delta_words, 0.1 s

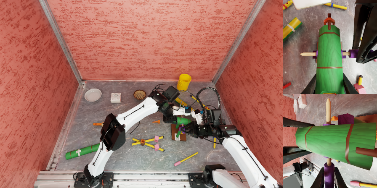R 240 721 334, -66 68 33, 70 71 -5, 14. L 199 714 393, 54 84 -5, -8 0 -100, 38. Camera 883, 1 77 63, 100 -1 0

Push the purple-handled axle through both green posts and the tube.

R left 1 near 9 tipnear 1 close 14 L tipaway 0 close 38
